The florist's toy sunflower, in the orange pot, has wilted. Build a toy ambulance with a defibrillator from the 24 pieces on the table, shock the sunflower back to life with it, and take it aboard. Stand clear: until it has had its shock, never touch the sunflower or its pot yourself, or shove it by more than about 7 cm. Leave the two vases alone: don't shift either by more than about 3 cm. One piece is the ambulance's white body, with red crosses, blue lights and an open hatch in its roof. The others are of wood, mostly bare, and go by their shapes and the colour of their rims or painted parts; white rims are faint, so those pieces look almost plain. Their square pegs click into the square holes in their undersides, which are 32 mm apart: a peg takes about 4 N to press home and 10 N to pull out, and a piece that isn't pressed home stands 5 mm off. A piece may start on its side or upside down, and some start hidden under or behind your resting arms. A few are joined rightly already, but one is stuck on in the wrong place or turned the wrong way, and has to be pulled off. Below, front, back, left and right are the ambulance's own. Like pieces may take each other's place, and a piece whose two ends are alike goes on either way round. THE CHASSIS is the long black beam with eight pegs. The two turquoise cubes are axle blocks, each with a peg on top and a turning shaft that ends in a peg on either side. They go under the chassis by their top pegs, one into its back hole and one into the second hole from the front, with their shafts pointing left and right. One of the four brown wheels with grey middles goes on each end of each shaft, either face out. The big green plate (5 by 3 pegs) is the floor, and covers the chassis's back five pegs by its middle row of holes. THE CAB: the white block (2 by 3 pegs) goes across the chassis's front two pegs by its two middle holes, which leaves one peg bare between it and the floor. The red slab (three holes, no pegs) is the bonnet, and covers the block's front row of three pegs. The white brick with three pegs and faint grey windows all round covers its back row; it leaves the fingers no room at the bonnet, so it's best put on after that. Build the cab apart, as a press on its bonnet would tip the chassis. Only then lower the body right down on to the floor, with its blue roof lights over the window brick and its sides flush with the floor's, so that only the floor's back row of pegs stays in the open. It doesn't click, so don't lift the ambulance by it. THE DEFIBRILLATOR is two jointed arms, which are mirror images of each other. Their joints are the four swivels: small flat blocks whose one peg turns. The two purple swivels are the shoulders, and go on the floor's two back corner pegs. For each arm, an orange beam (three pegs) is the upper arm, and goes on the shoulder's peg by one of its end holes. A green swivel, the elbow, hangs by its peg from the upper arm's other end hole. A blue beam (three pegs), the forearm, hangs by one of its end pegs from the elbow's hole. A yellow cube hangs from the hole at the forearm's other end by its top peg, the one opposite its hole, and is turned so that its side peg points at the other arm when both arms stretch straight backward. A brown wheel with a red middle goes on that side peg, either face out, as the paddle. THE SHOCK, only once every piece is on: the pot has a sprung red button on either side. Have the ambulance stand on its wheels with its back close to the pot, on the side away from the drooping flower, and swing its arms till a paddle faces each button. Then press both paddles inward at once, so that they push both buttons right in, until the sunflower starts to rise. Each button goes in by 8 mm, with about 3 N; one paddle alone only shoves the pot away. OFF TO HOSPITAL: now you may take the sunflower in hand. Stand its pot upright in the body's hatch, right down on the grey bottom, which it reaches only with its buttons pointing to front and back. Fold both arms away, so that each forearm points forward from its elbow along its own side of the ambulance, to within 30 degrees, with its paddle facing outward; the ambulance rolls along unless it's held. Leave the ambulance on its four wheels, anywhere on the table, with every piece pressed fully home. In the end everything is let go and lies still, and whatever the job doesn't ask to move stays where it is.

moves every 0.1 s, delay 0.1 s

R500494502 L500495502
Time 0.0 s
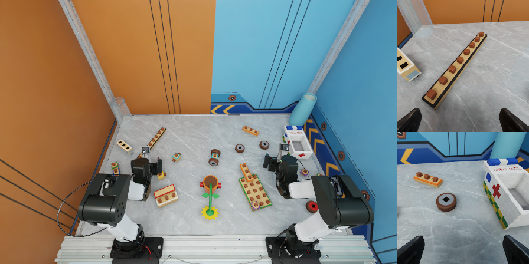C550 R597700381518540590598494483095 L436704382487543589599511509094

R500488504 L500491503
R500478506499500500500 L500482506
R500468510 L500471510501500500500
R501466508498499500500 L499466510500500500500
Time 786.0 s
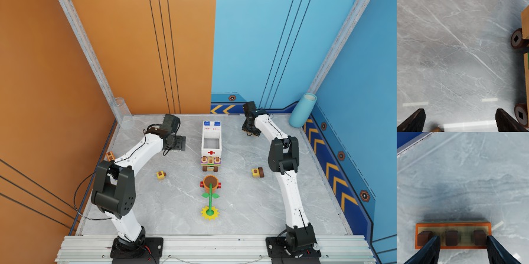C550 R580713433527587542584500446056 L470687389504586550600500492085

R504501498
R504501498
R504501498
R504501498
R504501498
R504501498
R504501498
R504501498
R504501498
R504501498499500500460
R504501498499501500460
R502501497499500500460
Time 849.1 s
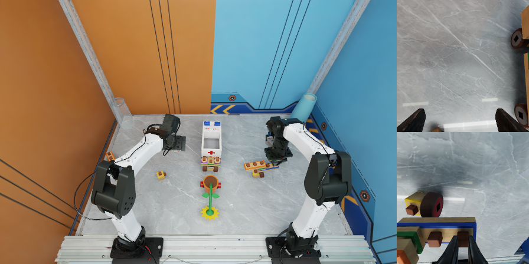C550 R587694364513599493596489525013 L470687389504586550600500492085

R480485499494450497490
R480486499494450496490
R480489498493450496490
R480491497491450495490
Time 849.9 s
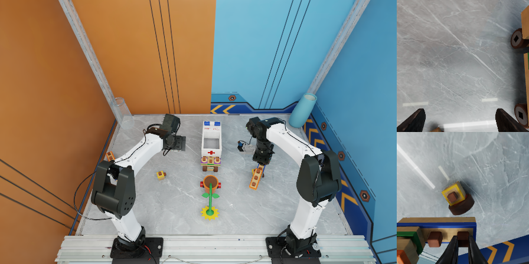C550 R573692365522598497541493591013 L470687389504586550600500492085

R486508496491460495490
R493514497493473495490
R498519498496483496490
R501513499498490497490
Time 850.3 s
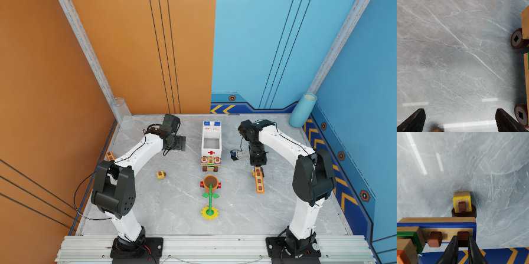C550 R568696364525597498506500600013 L470687389504586550600500492085

R501505499499493498490
R500498501500495498490
R501497499500496498490
R501497498499497498490
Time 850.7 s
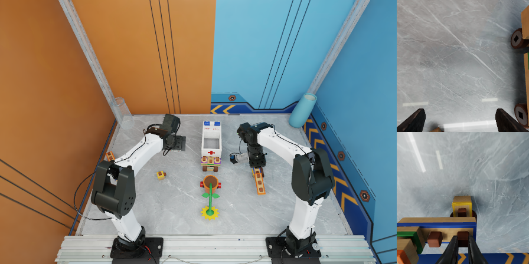C550 R568698364525597499503500600013 L470687389504586550600500492085

R501497498499497498490
R501497497499497498490
R501497497499497498490
R501497497499497498490
R502497497499497498490
R502497497499497498490
R501497497499497498490
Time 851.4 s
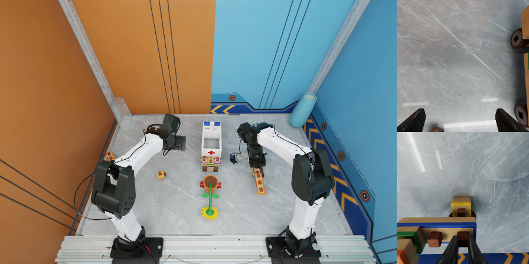C550 R568698365525597499503500600013 L470687389504586550600500492085

R501497497499498498490
R501497497499498498490
R501497497
R501497497
R501497497
R501497497
R501497497
R501498497
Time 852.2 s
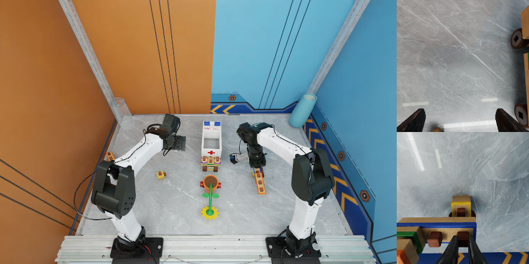C550 R568698365526596499501500600013 L470687389504586550600500492085

R501498497
R501498498
R500498499
hold
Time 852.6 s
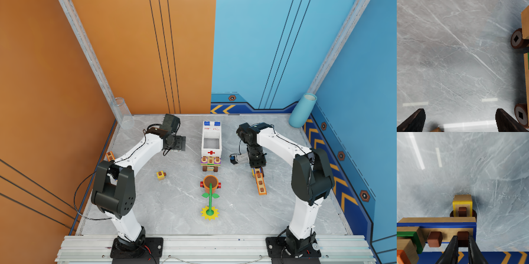C550 R568698364527596499501501600013 L470687389504586550600500492085

hold
R499501500
R499504500501500500490
R498506500
R498509500
R497510502502500501490
R498508503
R498506503
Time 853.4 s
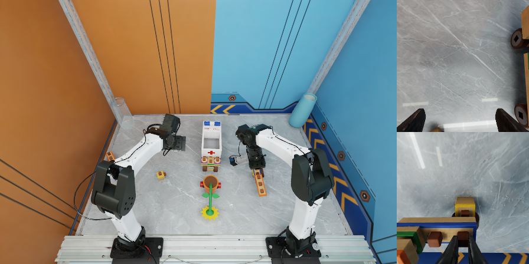C550 R568700363528596499500501600013 L470687389504586550600500492085

R498504503
R498503503
R499503502
R499502502
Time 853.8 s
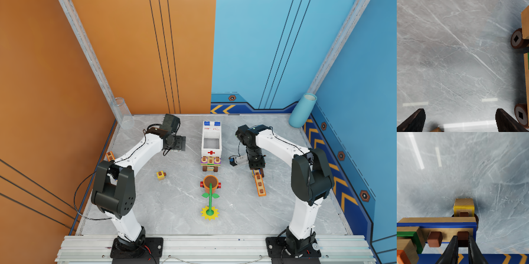C550 R568700364527596500500501600013 L470687389504586550600500492085

R499503502
R499502502
R499502502
R499502502
R499502502
R499502502
R499502502
R499502501
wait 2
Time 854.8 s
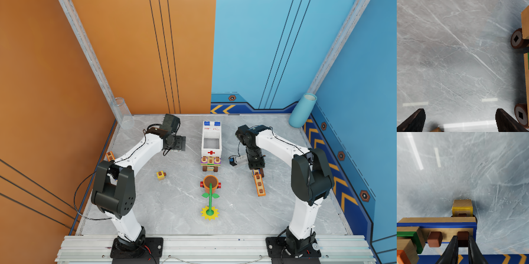C550 R568701364527596500500500600013 L470687389504586550600500492085

hold
hold
R500503500
R500505499499500499490
R500507499498500499490
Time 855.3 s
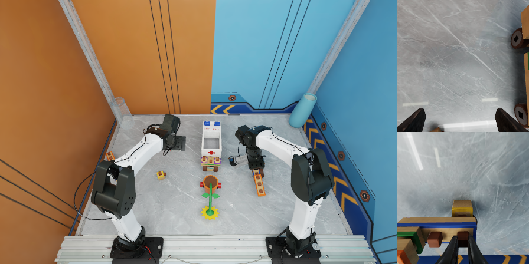C550 R568701364527596500500500600013 L470687389504586550600500492085

R500508499497500498490
R501509499497500498490
R502508499
R502506499
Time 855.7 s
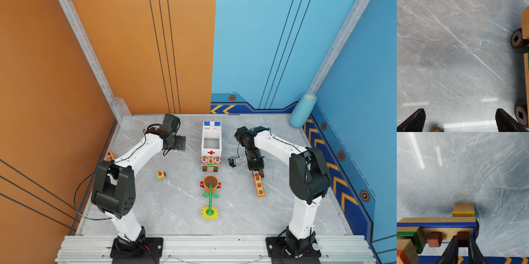C550 R568703364528596498499502600013 L470687389504586550600500492085

R503505499
R503505499
R503504499
R502501500
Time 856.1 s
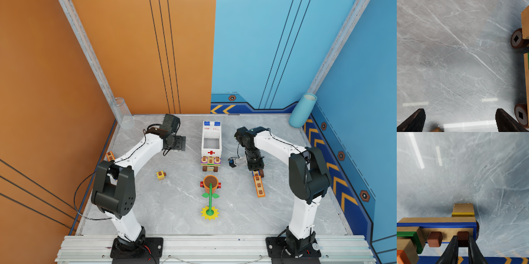C550 R568703364528596499499502600013 L470687389504586550600500492085

R501498501
R501498501
R501498501
hold
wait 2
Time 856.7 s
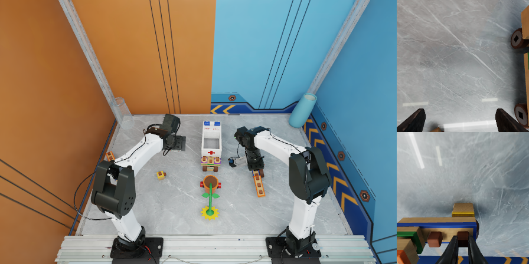C550 R568703364528596498499502600013 L470687389504586550600500492085

hold
hold
hold
hold
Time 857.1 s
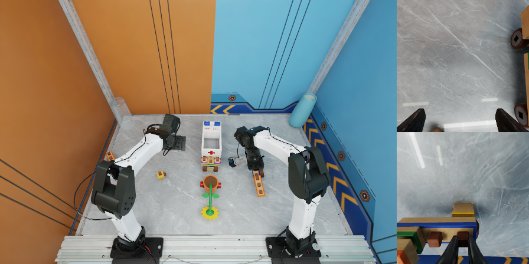C550 R568703364529596498499503600013 L470687389504586550600500492085

hold
R503507498
R505513496499500500490
R505514495
R506516493497500499490
R507516492496501499490
R506516491496501499490
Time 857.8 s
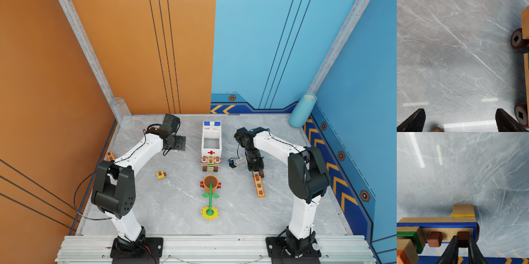C550 R568704364529596498499502600013 L470687389504586550600500492085

R506516491496501499490
R506516492496501499490
R504512494497500500490
R502508496499500500490
R501505498500500501490
R499501500501500502490
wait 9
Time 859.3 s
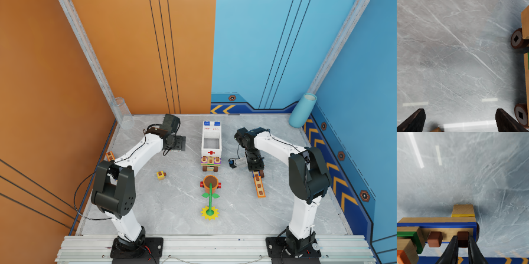C550 R568704364529596499499502600013 L470687389504586550600500492085

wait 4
R500495500
R501488499500500500490
R502480498500500499490
R502472497
R502468496499499498490
R502466495
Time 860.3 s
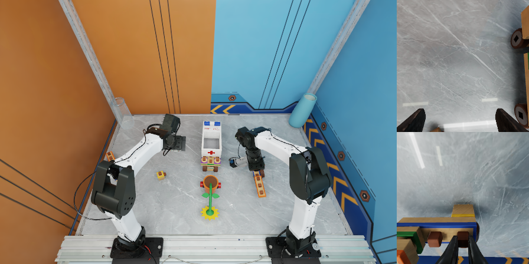C550 R568702364528596498499502600013 L470687389504586550600500492085

R503472494
R503478494
R502483495
R502484497
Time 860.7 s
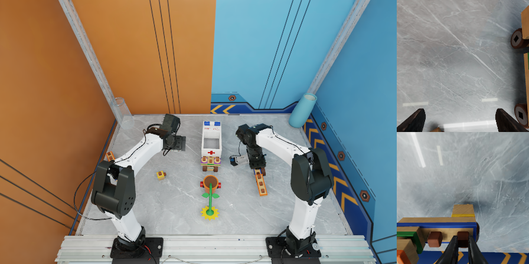C550 R569699363528596497499503600013 L470687389504586550600500492085

R501484498
R501485498
R501485498
R501485498
R501485498
R501485498
R501485498
R501485498
R501487498
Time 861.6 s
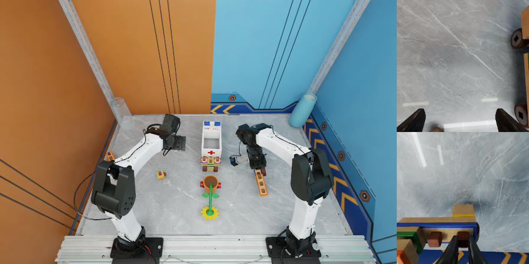C550 R569698363529596497499503600013 L470687389504586550600500492085

R501490498
R501495498
R501498499
hold
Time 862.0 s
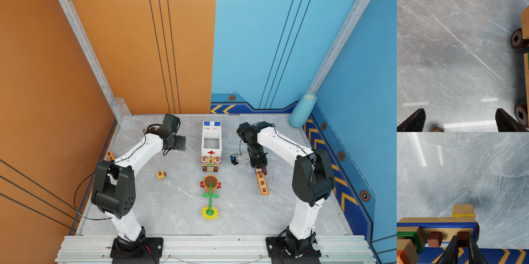C550 R569695362528596498499503600013 L470687389504586550600500492085

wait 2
R506496502503505499490
R511492503506511498490
R522494505511521497490
R532496507515530496490
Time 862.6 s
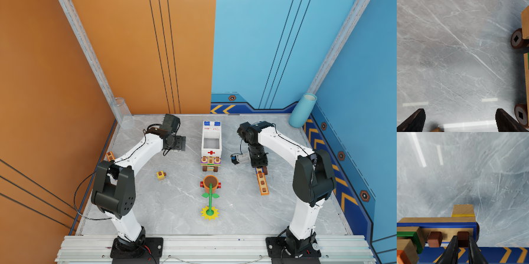C550 R571694363529596499505499600013 L470687389504586550600500492085

R539502508518536495490
R540506510519539494490
R539508512521540494490
R538508515523541494490
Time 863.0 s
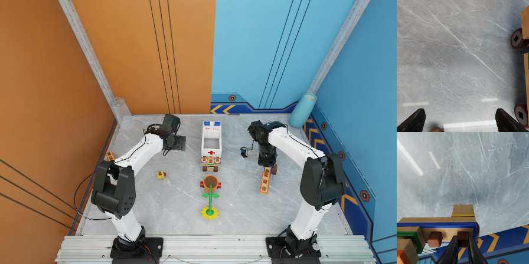C550 R582693363533594501535486593013 L470687389504586550600500492085

R538507515525541494490
R538505516526541494490
R533512515524535495490
R527518514521530496490
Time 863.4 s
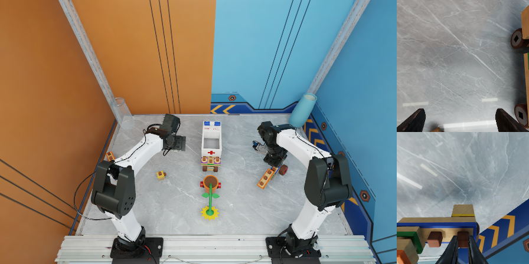C550 R594695365540592504566468568013 L470687389504586550600500492085

R516522512516519497490
R508521512512512498490
R504515512509507498490
R503510510507504498490
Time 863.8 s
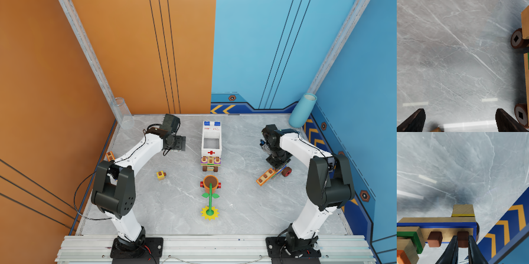C550 R599699366543590506576460551013 L470687389504586550600500492085

R502509508505503498490
R502509506503503498490
R502508505503503499490
R503508505503502499490
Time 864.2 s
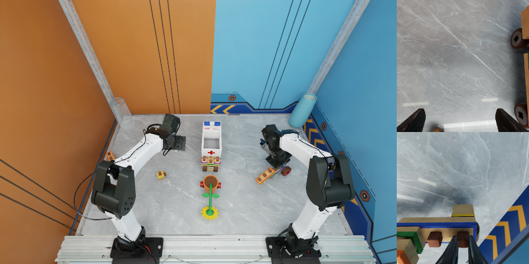C550 R599700367543590508577459549013 L470687389504586550600500492085

R502508505503502498490
R502508505503502498490
R502508505502502498490
R503508505502502499490
R502508505502502499490
R502508505502502499490
R502508505502502499490
R502508505502502499490
R502508505502502499490
R502508505502502499490
R502508504
R502508502
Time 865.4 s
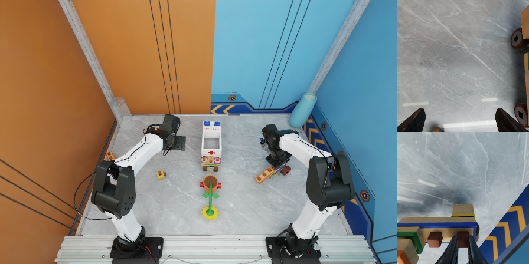C550 R599700368543590509577458548013 L470687389504586550600500492085

R502506500
R502503500
R501503500
R501503500
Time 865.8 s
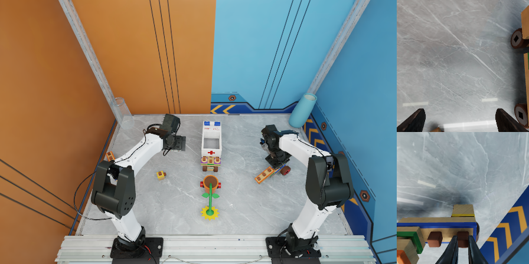C550 R599701369544590510577457547013 L470687389504586550600500492085

R501503500
R501503500
R501503500
R501506500
R501509499
R501510499
R500509500
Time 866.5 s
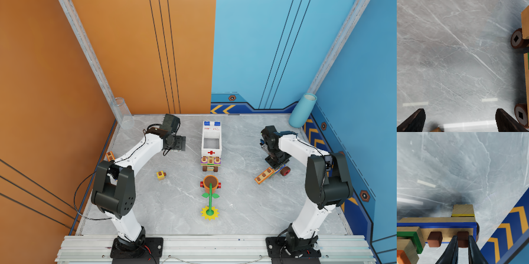C550 R600703368544589509577457547013 L470687389504586550600500492085

R500507501
R500507501
R500506500
R500506500
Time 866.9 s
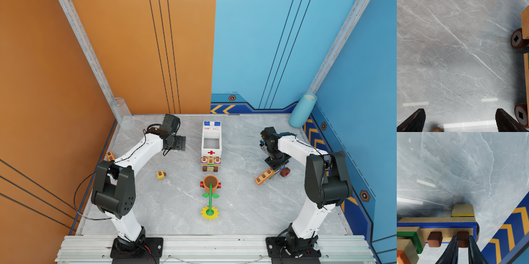C550 R600704368544589509577457547013 L470687389504586550600500492085

R500506500500501500517
R500506499500501500517
R500505499500501500514
R499503499
R499503499
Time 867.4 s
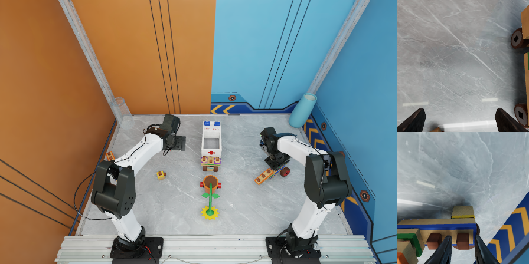C550 R600705369545589510577456546028 L470687389504586550600500492085

R499503499
R496497498
R493490497
R488477496
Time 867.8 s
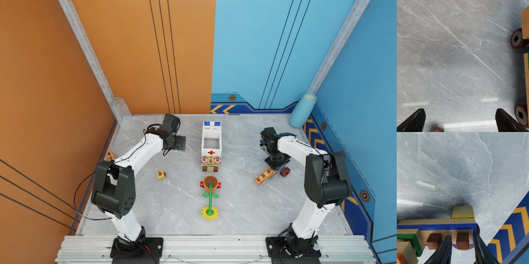C550 R600705369545589509578456545028 L470687389504586550600500492085

R483463495
R481454496496493502500
R484450493492488503500
R486463487485478506527
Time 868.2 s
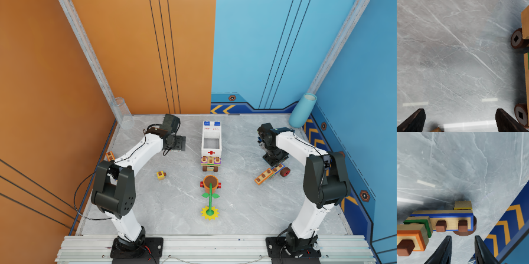C550 R596695370545589509576457548028 L470687389504586550600500492085

R484476483480470509527
R482487481476463511515
R480491483476460513500
R479491486478458514500
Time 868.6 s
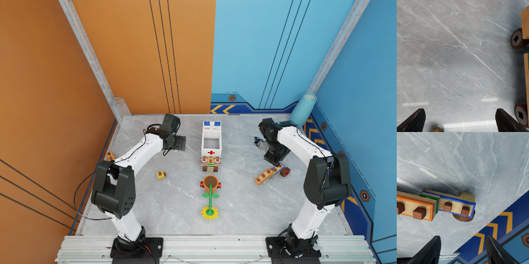C550 R593692367539592504564470571055 L470687389504586550600500492085

R479492487478457516500
R479493486479456516500
R479493486480456517500
R479496486481456518500
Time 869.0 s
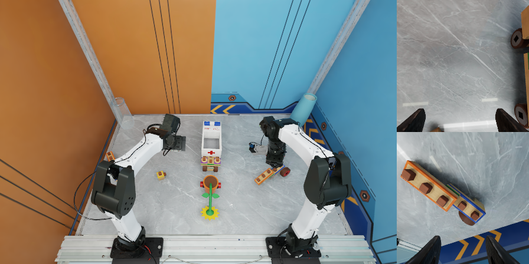C550 R588690365526596499529493595055 L470687389504586550600500492085

R478497485481455519500
R478497485483455520500
R477497485484454521500
R479508485486458520500
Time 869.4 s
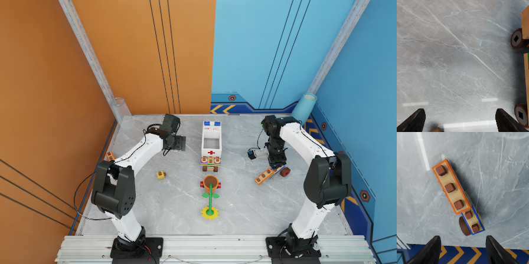C550 R584690363516599494494507600055 L470687389504586550600500492085

R480518486488462519500
R484530486491474515500
R488538487493483511500
R490531492497491508500
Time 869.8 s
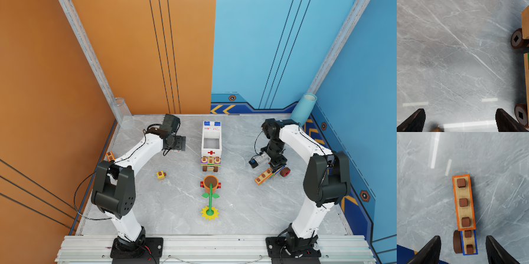C550 R581697360506599487462514592055 L470687389504586550600500492085

R491522497499494507500
R492510500500496506500
R492504499499497506500
R493502497498498505500
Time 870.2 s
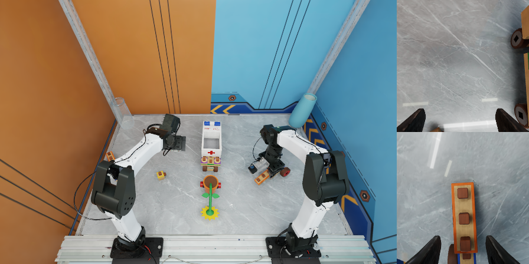C550 R580703360505599488458513590055 L470687389504586550600500492085

R493502495497498505500
R493501493497498505500
R494501493496498505500
R494501492496498505500
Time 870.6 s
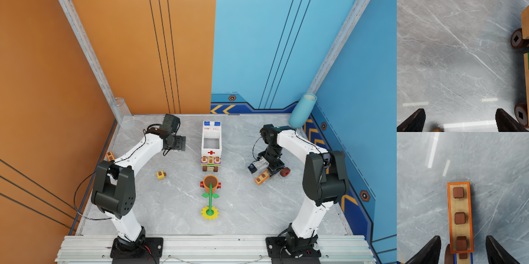C550 R580704361505599489457512590055 L470687389504586550600500492085

R494500492496498504500
R494500492496498504500
R494500492496498504500
R493500492496498504500
R494500492496498504500
R494500492496498504500
R494500492496499504500
R494500492496498504500
R494500492496498504500
R494500492496498504500
R494500492496498504500
R494500492496498504500
R494500493496499504500
R496500493496499503500
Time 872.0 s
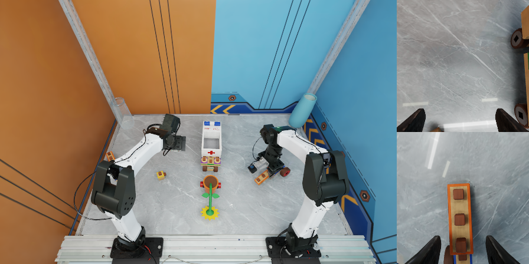C550 R579704360502599488456512589055 L470687389504586550600500492085

R497500494497500502500
R498499495
R499499495
R500499495
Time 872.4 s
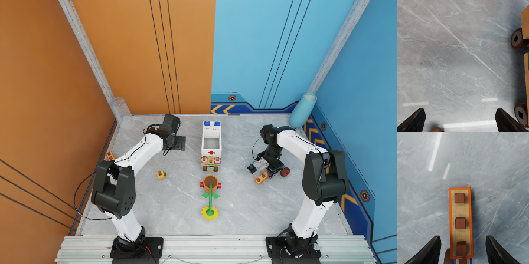C550 R579704360501599487456512589055 L470687389504586550600500492085

R500499496
R500506495
R500512494498500500500
R500512495
R500513499
R499512502500500500500
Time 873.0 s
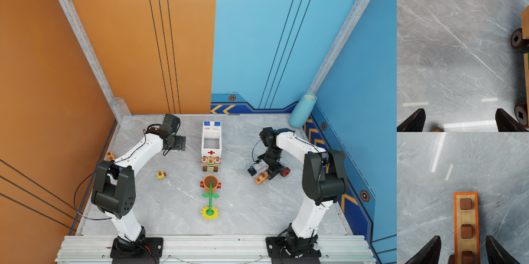C550 R579707358501599484456515589055 L470687389504586550600500492085

R499512501
R499511501
R500507501
R500507502
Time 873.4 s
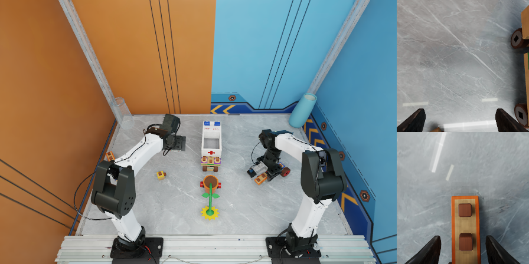C550 R579710357502599483456516588055 L470687389504586550600500492085

R500508502
R500510500
R500508500
R499505501
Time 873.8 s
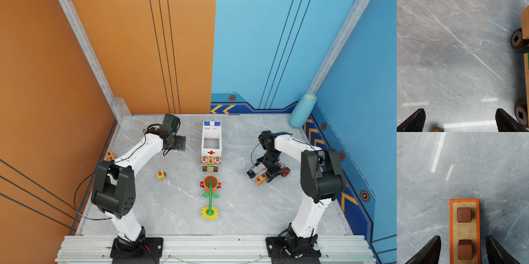C550 R579712357502599483456516588055 L470687389504586550600500492085

R499502502
R499501502
hold
hold
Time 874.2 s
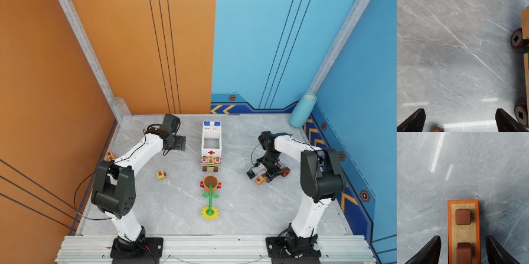C550 R579713357501599484456515589055 L470687389504586550600500492085

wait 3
R500501501500499499460
R500501500500500499460
R501500500500500499463
R501500500500500499470
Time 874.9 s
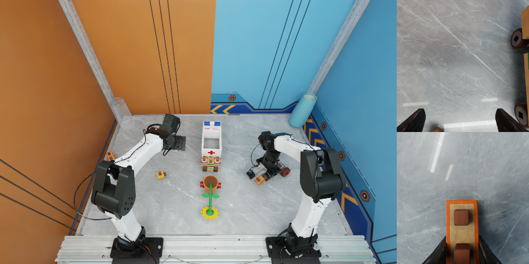C550 R579713357501599484456515589031 L470687389504586550600500492085

R501500500500500499470
R501500500500500499470
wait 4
R501493501
R501485501
R490473503500503503490
R479462505501507506490
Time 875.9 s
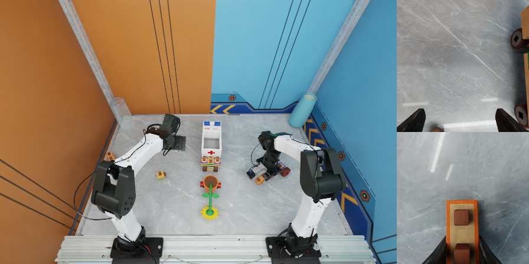C550 R579712358501599484456515589031 L470687389504586550600500492085

R467461507501511509490
R458464504501513512490
R455466502500515513490
R454468503500516514490
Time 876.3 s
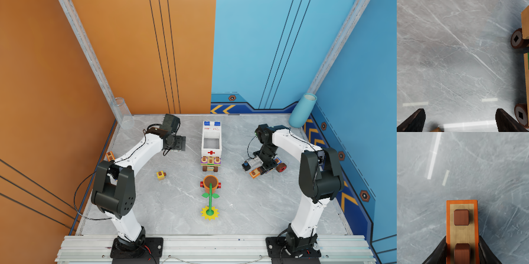C550 R569704362492599486463510593031 L470687389504586550600500492085

R453467505500517515490
R452467506500518516490
R452468506500518516490
R451468507500518516490
